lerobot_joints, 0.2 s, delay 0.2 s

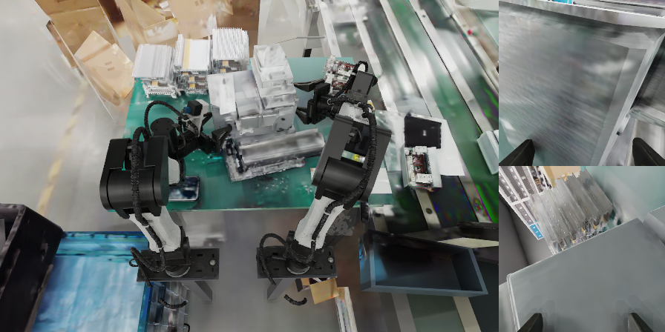R joints -23 101 65 -12 -63 64, 430 -172 180, 63 70 -34, -45 -3 -89, 67. L joints 4 95 24 61 49 1, 367 51 144, 69 -72 -12, -70 -70 13, 79. Camera -166 -7 833, 49 -3 -87, -3 -100 2
{"right_j1.pos": -22.5, "right_j2.pos": 100.8, "right_j3.pos": 64.6, "right_j4.pos": -11.9, "right_j5.pos": -62.9, "right_j6.pos": 64.1, "right_grip.pos": 71, "left_j1.pos": 3.8, "left_j2.pos": 95.3, "left_j3.pos": 23.8, "left_j4.pos": 60.8, "left_j5.pos": 49.3, "left_j6.pos": 0.7, "left_grip.pos": 84}

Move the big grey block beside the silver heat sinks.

{"right_j1.pos": -23.0, "right_j2.pos": 100.7, "right_j3.pos": 64.4, "right_j4.pos": -10.8, "right_j5.pos": -61.7, "right_j6.pos": 64.2, "right_grip.pos": 71, "left_j1.pos": 4.2, "left_j2.pos": 95.7, "left_j3.pos": 24.4, "left_j4.pos": 59.9, "left_j5.pos": 47.2, "left_j6.pos": 0.2, "left_grip.pos": 83}
